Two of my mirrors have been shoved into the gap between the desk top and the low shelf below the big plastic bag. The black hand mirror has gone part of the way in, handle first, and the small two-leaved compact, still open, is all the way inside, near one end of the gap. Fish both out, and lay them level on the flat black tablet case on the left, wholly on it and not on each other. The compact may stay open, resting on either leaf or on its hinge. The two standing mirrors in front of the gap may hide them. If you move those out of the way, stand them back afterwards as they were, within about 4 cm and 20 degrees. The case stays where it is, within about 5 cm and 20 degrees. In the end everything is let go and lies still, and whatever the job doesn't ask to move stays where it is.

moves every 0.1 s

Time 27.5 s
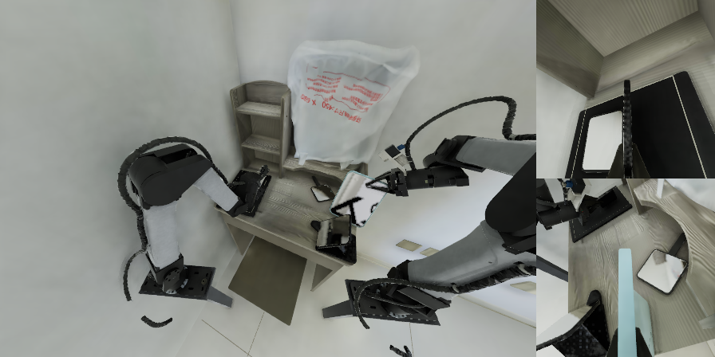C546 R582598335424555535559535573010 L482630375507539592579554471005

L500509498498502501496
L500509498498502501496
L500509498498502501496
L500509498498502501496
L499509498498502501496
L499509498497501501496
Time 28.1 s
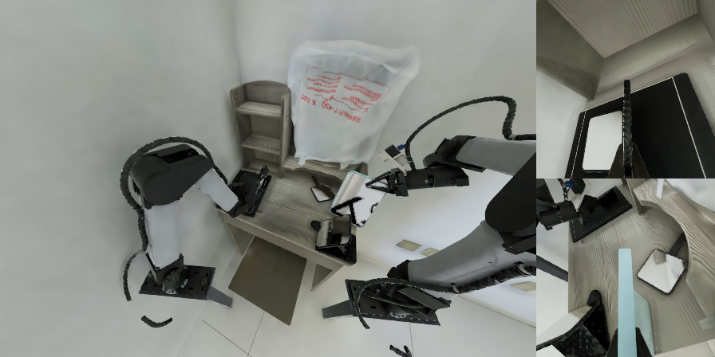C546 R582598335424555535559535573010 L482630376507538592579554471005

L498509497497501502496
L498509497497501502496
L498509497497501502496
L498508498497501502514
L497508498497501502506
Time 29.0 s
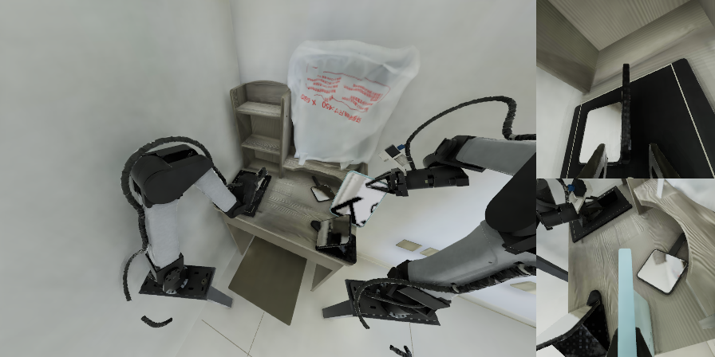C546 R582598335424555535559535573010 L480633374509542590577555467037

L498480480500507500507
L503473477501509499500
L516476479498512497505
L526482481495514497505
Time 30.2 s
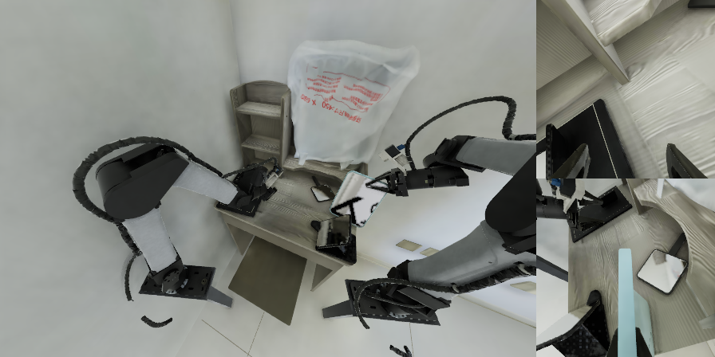C546 R582598335424555535559535573010 L501626366541555573564540434061

L543504490487514496500
L545502489486515496507
L546503488485516496507
L541502490487514496505
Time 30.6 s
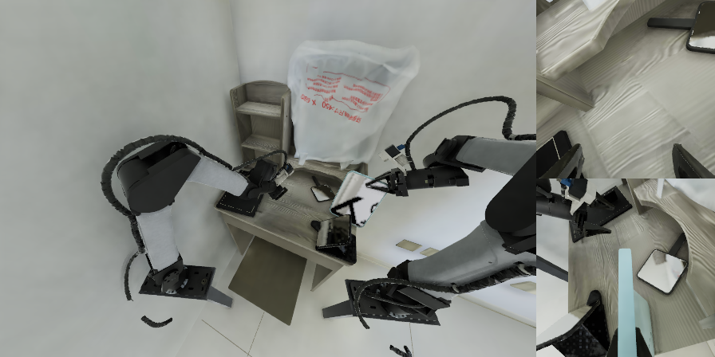C546 R582598335424555535559535573010 L514628365552561559555529422071

L543501489486515496508
L544502487485516496507
L540501488487514497500
L542500486486515496507
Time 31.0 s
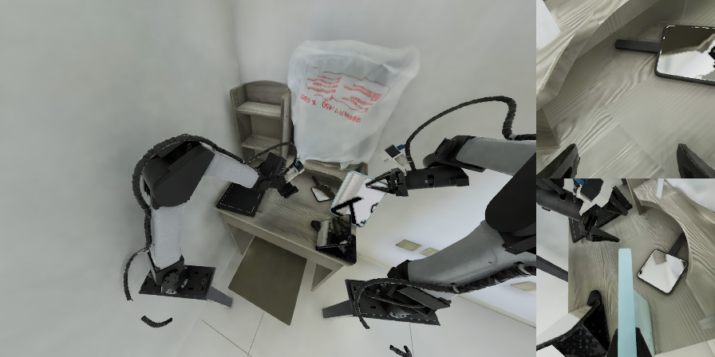C546 R582598335424555535559535573010 L526629365562565545545518413078

L541501484485516497507
L539500486486515497500
L534500486487514497506
L528500485489512498506
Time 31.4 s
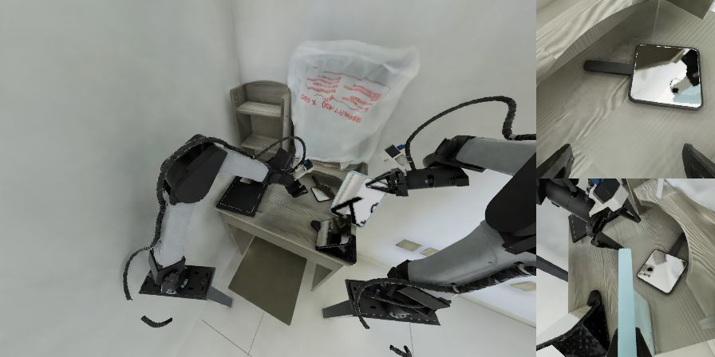C546 R582598335424555535559535573010 L538630364569567528533505406088

L525500486490511498500
L522499486491510499500
L519498487493509499500
L516496488494507499500
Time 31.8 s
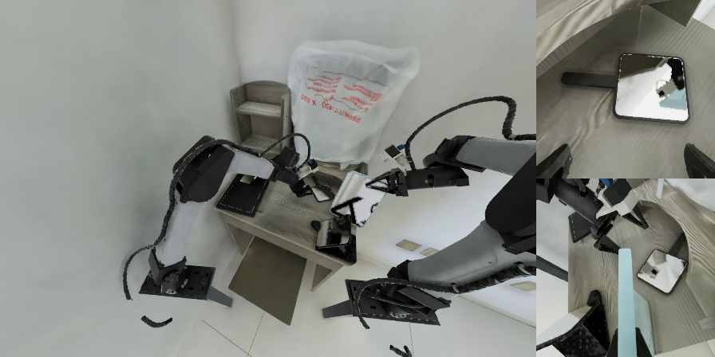C546 R582598335424555535559535573010 L543631363572567518527498404089

L515496489495507499500
L515496490495507499500
L515496491496506499500
L515497491496506499500
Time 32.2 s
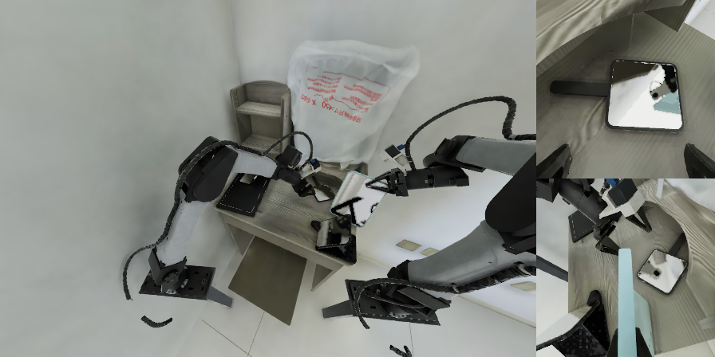C546 R582598335424555535559535573010 L546631362573567514523494403089

L512497490497505500500
L509496491498505500500
L507496491498504500500
L506495493499504500500
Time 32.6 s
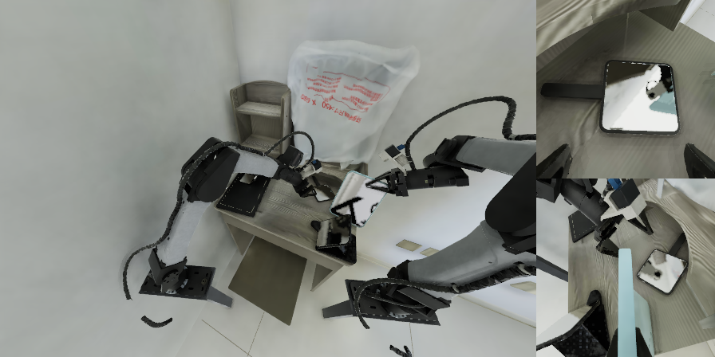C546 R582598335424555535559535573010 L547631361573567511522492403089

L507494494499503499500
L507494494499503499500
L506494494
L506494494
L506495495
L506495495
L506495495
L506495495
L506495495
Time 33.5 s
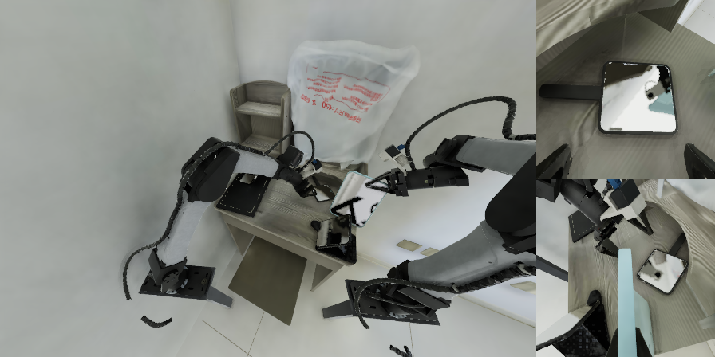C546 R582598335424555535559535573010 L547631361573567510521492403089

L505495495
L504497496
L502499497
hold
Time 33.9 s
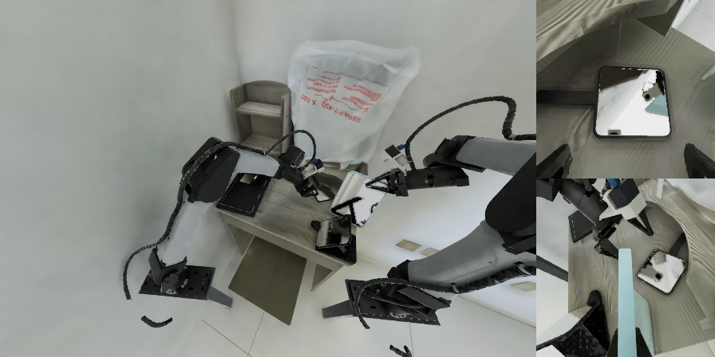C546 R582598335424555535559535573010 L548630360574567509520491402089

hold
hold
L501500499500500500485
L501500499500500500485
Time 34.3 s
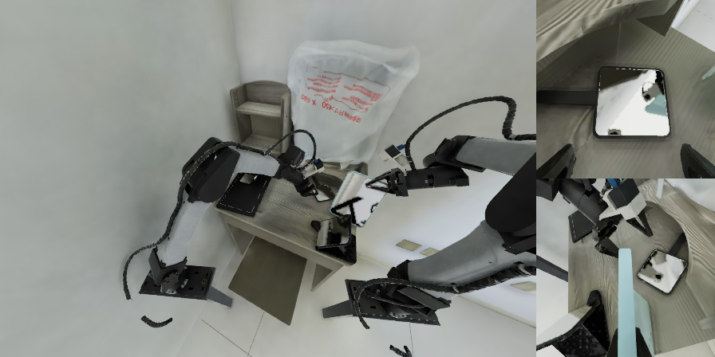C546 R582598335424555535559535573010 L548630360574567509519491402084

L500500499500500500491
hold
hold
hold
L500500500500500500518
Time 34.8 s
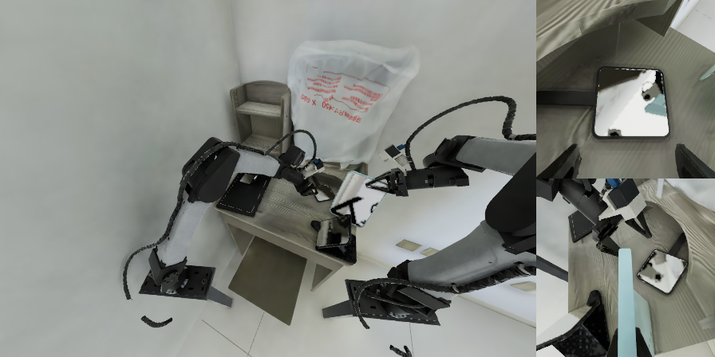C546 R582598335424555535559535573010 L549630360574567508519491402079

L500500500500500500518
L500500500500500500510
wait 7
L502503500
L504506500
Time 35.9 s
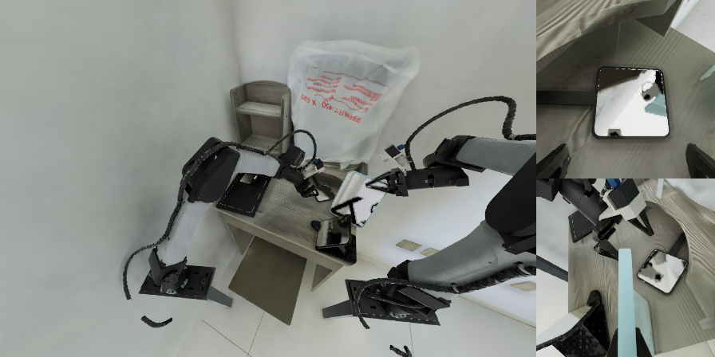C546 R582598335424555535559535573010 L549630360574567508519491402092

L509514501
L514519502
L515522503
L515521504
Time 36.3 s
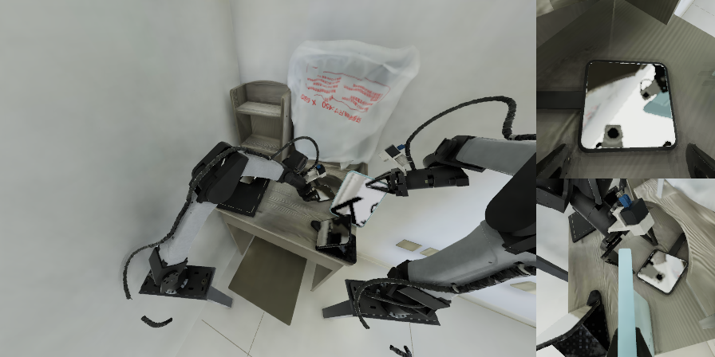C546 R582598335424555535559535573010 L552638359573568506517490402092

L512518506502499498500
L509516507502498498500
L504518502
L501520497499497501500
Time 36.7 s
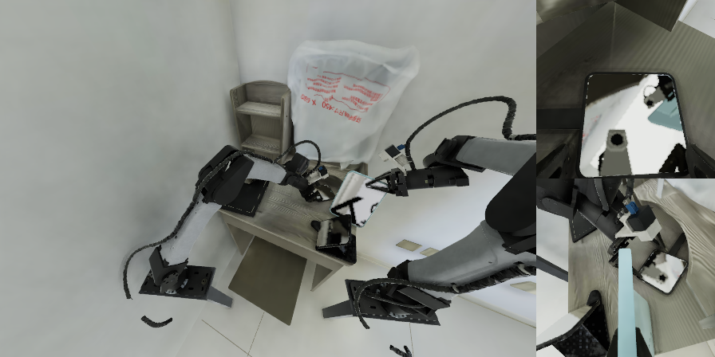C546 R582598335424555535559535573010 L556639360576565508516493402092

L499521493499497503500
L497521490499497504500
L495522489500497505500
L493522490501497505500
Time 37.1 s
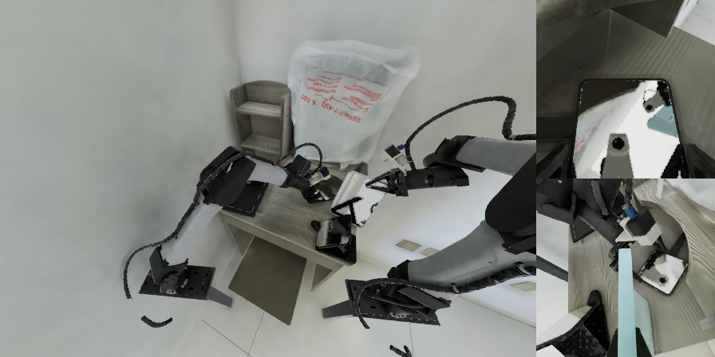C546 R582598335424555535559535573010 L558639359577563509516495401092

L491523491503497506500
L489523490503497507500
L488523490502497508500
L487523490502496509500
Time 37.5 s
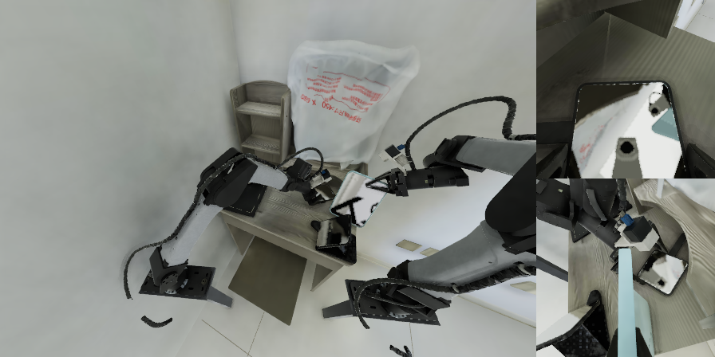C546 R582598335424555535559535573010 L559640359578561513516501401092

L487523489501497509500
L487523489501497510500
L487524489500498510478
L486524490499498510478
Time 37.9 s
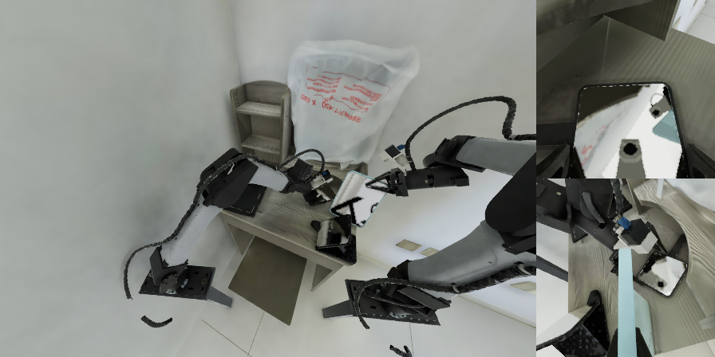C546 R582598335424555535559535573010 L559640358578560515517503401090

L485524491498497510481
L485524491498497510481
L485524492498497510481
L484521491498497509490
L483517490498497509490
L481508489498497507490
L479499487498498506490
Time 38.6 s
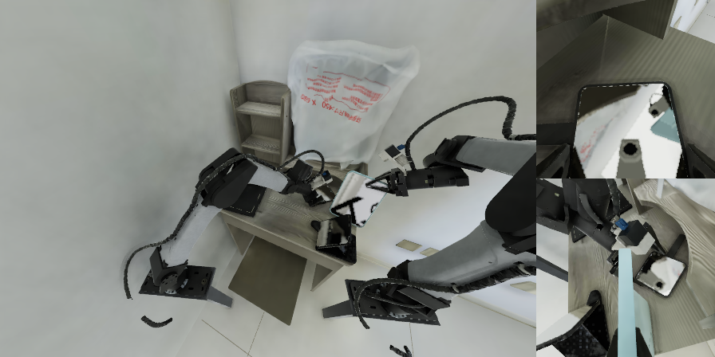C546 R582598335424555535559535573010 L558639357578560516517504402090

L473491485499497505490
L470483484500495503490
L464479482500493502490
L464476483501491500490
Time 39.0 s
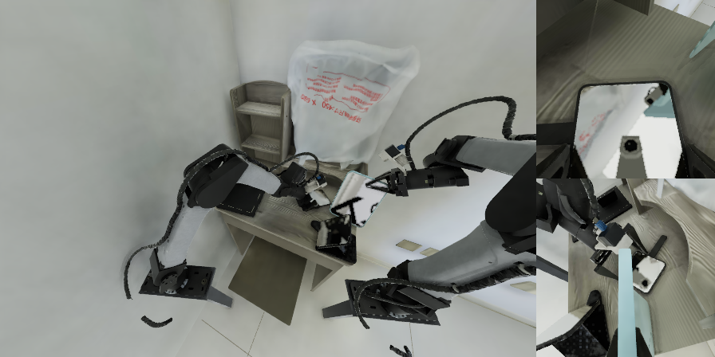C546 R582598335424555535559535573010 L548639350574565516519502402090

L470475489502490498490
L476474494504490496490
L482473498505491495490
L485472500505492494490
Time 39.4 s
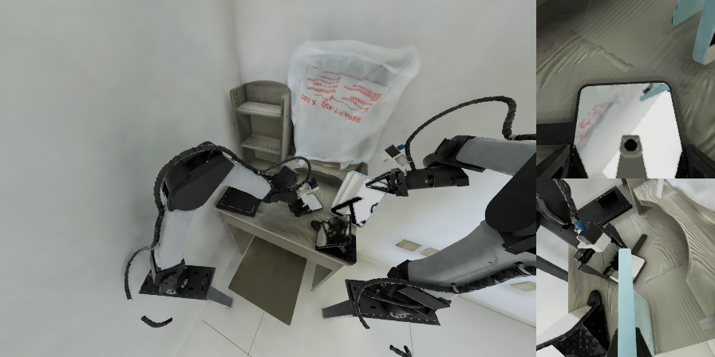C546 R582598335424555535559535573010 L539638345571568519524501403090

L488471501505492494490
L491472503505493494490
L494473504505494494490
L495474504505494494490
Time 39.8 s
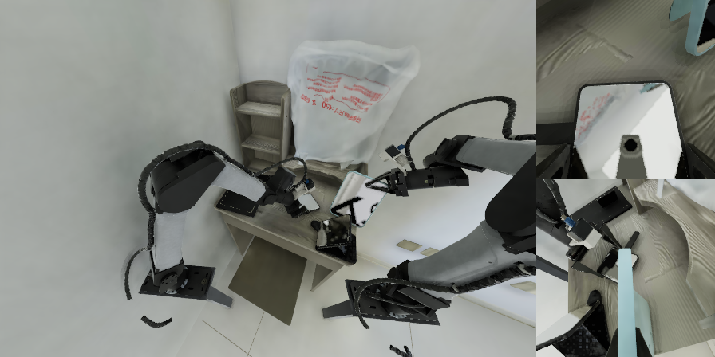C546 R582598335424555535559535573010 L535636343571567521528502404090

L495476503505494494490
L494476502505494494490
L494475503505494494490
L497475505505495494490
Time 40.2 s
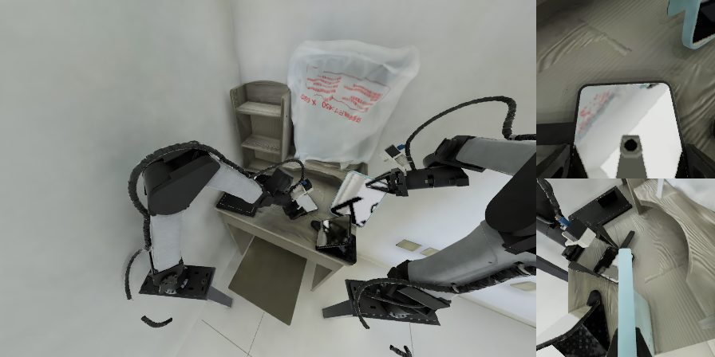C546 R582598335424555535559535573010 L533636341570567523530502404090

L499476507505495494490
L501477507505496494490
L501479507505496495490
L500479506504496495490
L501479506504497495490
L501479506504497495490
L501479506504497495490
L501479506504497495490
L501479506504497495490
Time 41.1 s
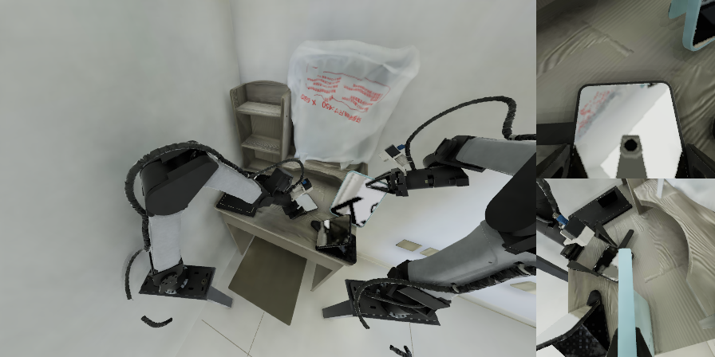C546 R582598335424555535559535573010 L533635342570567524530502405090

L501479506504497495490
L501481506504497495490
L500488505503497497490
L500496503
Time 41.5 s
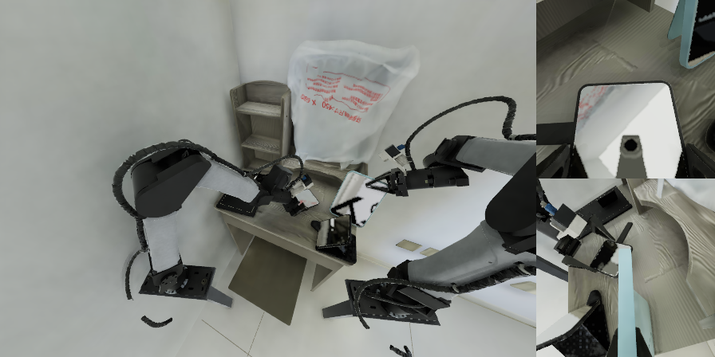C546 R582598335424555535559535573010 L533629343573563527532504405090

L499501501
L499502500
L499502500
hold
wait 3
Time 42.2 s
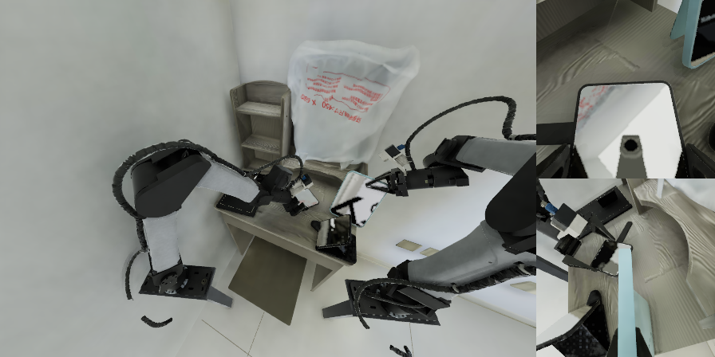C546 R582598335424555535559535573010 L533630343572563528533504406090

hold
hold
hold
hold
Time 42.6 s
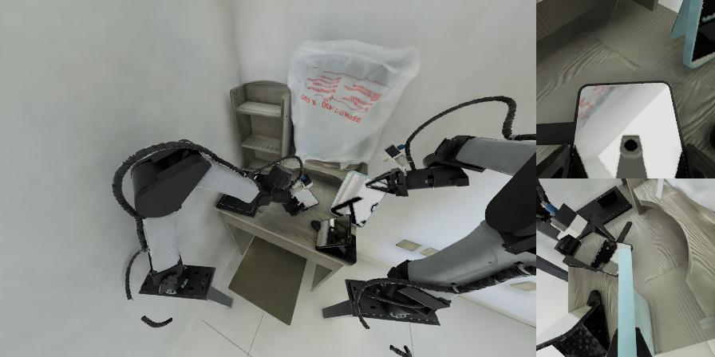C546 R582598335424555535559535573010 L533630343572563529534505406090

hold
hold
L493500499500498500490
L487498499500495500490
L473495498500490500490
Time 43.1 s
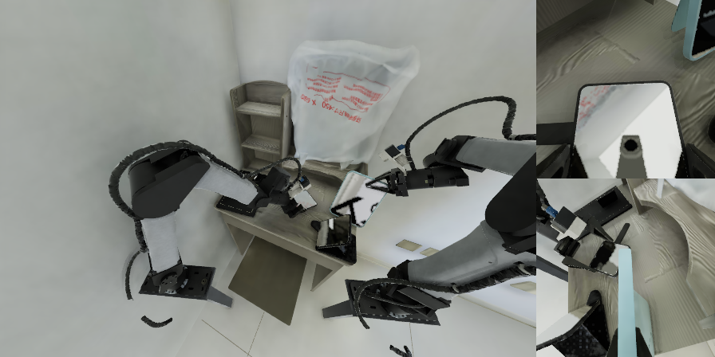C546 R582598335424555535559535573010 L530631342571564530535504407090

L464489500501486499490
L469487503502487498490
R497500502 L467487506502484498490
R493500503 L464490507502483498490
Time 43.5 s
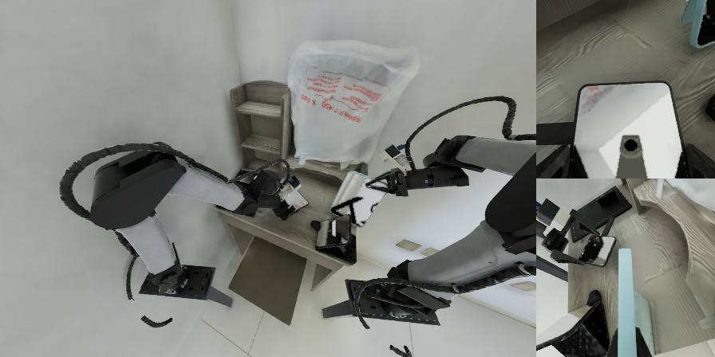C546 R582598335424555535559535573010 L520628340567563538546505411090

R492500504 L461493506501482499490
R483498507500499500491 L457494509501481499490
R476496509501498500491 L456493511502479499490
R475494510501498500491 L459496511501480499490
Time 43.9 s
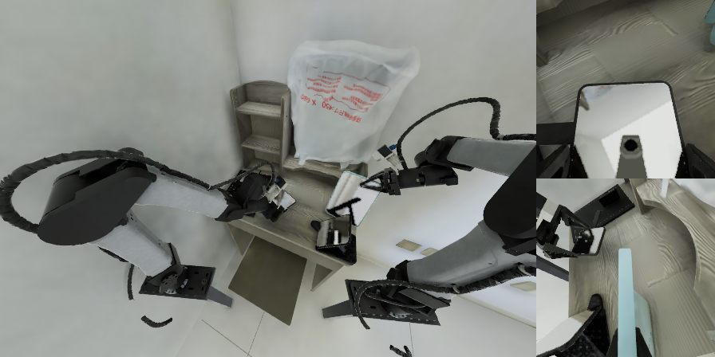C546 R578600337423555533558537573010 L509627340561563548559505419090

R473492512502498500491 L458497511501480499490
R471492515502499500491 L456499513501479499490
R473492514 L459500512500481499490
R471492515502499500491 L458501513500479499490
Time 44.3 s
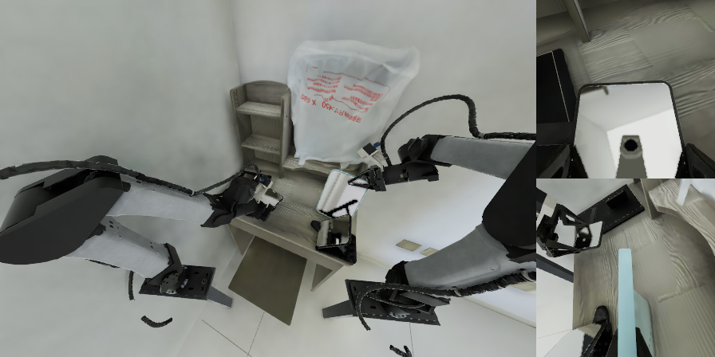C546 R568599340422556528554538575010 L495626341551561560574504433090

R471492517503499500491 L457503514500478499490
R475493516503499499491 L461505512500481500490
R473494517504499499491 L459507514500480500490
R473495518504500499491 L459507515500480500490
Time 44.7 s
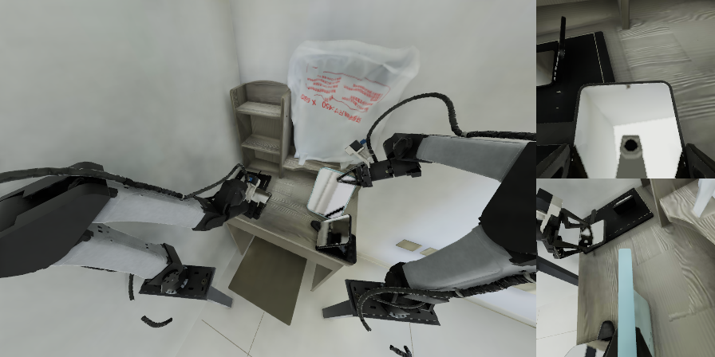C546 R558599343420555525551539576010 L484627344540562568585503447090

R478496516504500499491 L466506513500483500490
R480498516504500498491 L470510511500485500490
R483501516504501498491 L477513510500487499490
R486502515504501498491 L481513508500490500490
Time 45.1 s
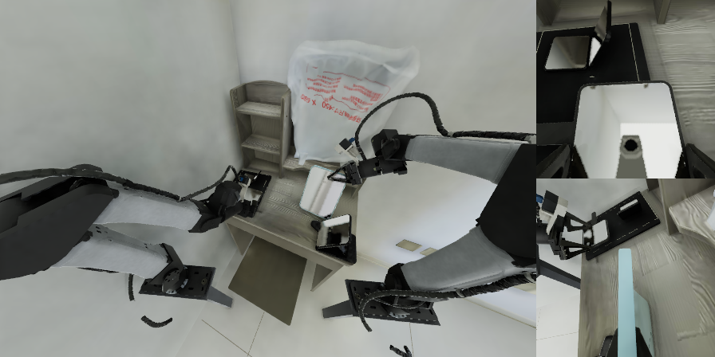C546 R551599345420555524550539577010 L476630346532561572591502459090

R490505512504501498491 L486517507500492501490
R496507511504501498491 L491516505500495501490
R497508510504501498491 L493517505500496501490
R497506509504501498491 L493513505500497501490
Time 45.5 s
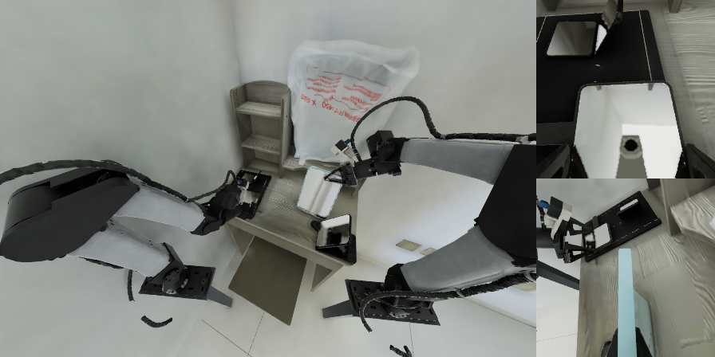C546 R550600346420555524550540577010 L474634347530562573592502461090

R497505508504500498491 L494511505501497501490
R498505508504500498491 L495510505501497501490
R498506508505500498491 L495512503
R498506507504500498491 L494512503
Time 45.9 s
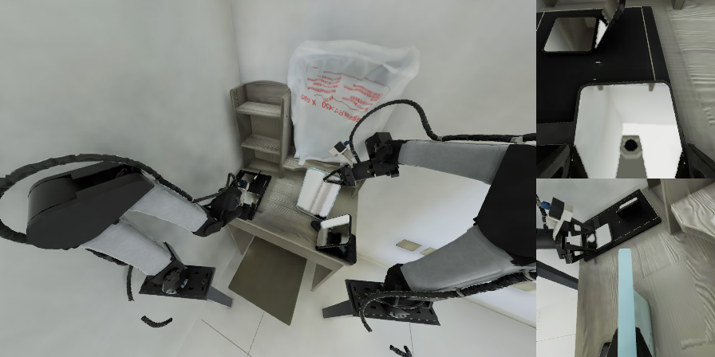C546 R549602346420555524550540577010 L474637347529561574592501462090

R498505506504500498491 L494511502
R498506506504500497491 L494511502
R498506506504500497491 L494511500498498502490
R499506505504500497491 L494511499498498503490
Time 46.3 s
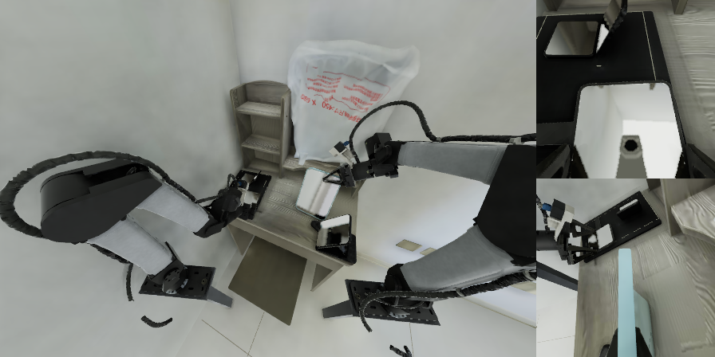C546 R549602346419554524550540577010 L475637348530559575593501463090

R499505505503500497491 L493511498497499503490
R499505505503500497491 L493512498497499503490
R499505505503500496491 L493512499497499503490
R499505505503500496491 L494512498497499503490
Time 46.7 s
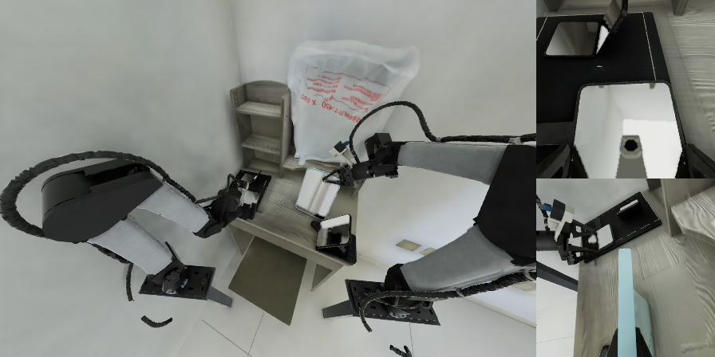C546 R549602346419554524550540577010 L475637348530558576593501463090

R500505505503500496491 L494512498497499503490
R500505505503501497491 L493512498496499503490
R500505505503501497491 L493512498496499503490
R500505505503500496491 L493512498496499503490
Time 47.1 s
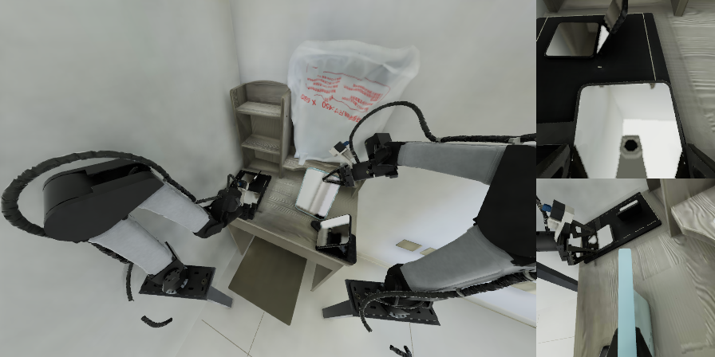C546 R549602347419553524550540577010 L475637348530558576593501463090

R500505504503500496491 L493512498496499503490
R500505504503500496491 L493512498496499503490
R500505504503500496491 L493512498496499504490
R500505504503500496491 L494511497496499503490
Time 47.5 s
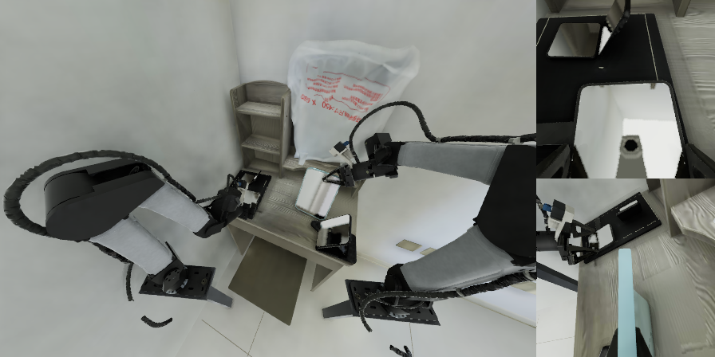C546 R549602347419553525550540577010 L474637349529558576593501463090

R500505504503500496491 L495511496496499503490
R500505504503500496491 L495511496496499503490
R500505504503500497491 L495511496496499503490
R501505504502501497491 L495511496496499503490
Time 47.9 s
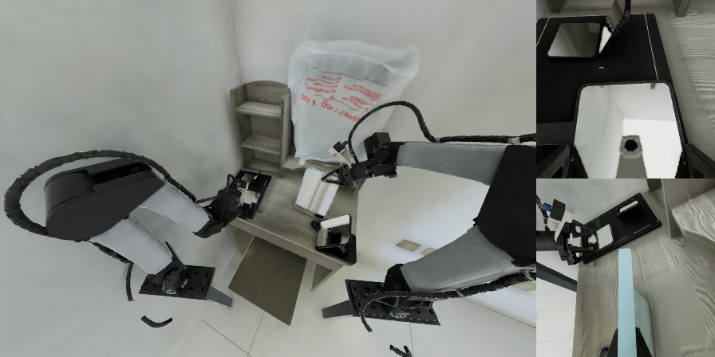C546 R548602347419554525550539578010 L474637349529558576593501463090

R502505503502501497491 L495511496496499503490
R502505503502501497491 L495511496496499503490
R503505502501500497491 L495511496496500503490
R503505502501500497491 L495511495496500503490
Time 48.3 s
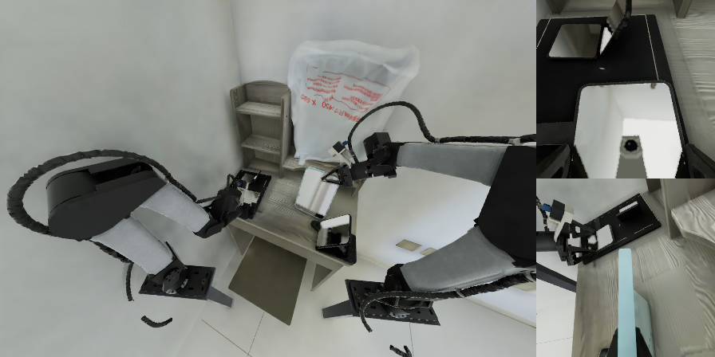C546 R548602347419554525550538578010 L474637349529557576593501464090

R503505502501500497491 L495511495496500503490
R502504502501500497491 L495511495496500503490
R502503502501500497491 L495511495495500503490
R501502501501500497491 L495511495495500503490
R501501501501500497491 L495511495495500503490
R501501501501500497540 L495511495495500503514
